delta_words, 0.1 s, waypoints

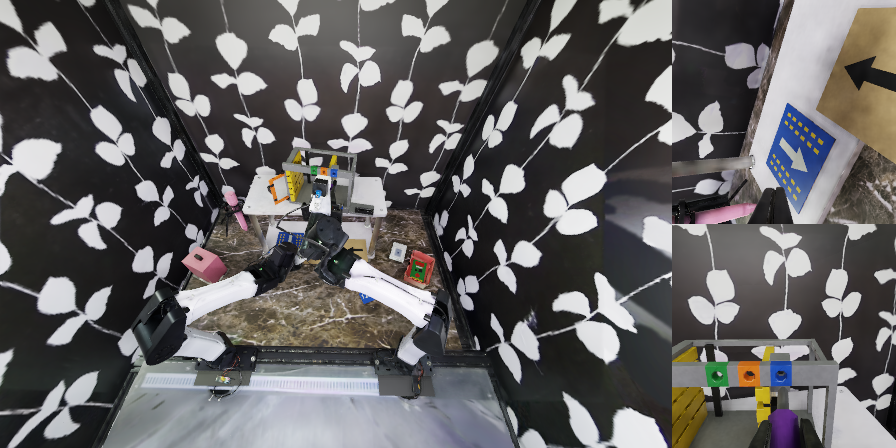R -11 406 455, 19 -15 97, 98 2 -19, 18. L -148 733 483, 13 49 86, 32 80 -51, 0. Camera 908, 2 77 64, 100 -2 0

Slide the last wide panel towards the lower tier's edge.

R left 3 down 2 away 1 tipright 1 close 18 L left 25 down 35 tipnear 3 cw 3 tipleft 12
